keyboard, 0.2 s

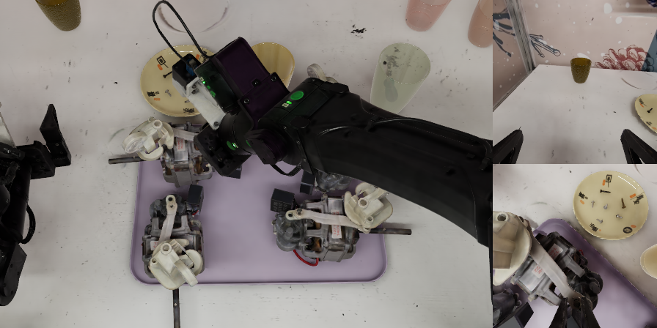R -42 618 347, -40 83 39, 69 -1 72, 11. L -322 600 368, -14 16 98, 99 0 14, 91. Camera 728, 0 90 44, 100 0 0

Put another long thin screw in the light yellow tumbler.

R> r1 x11
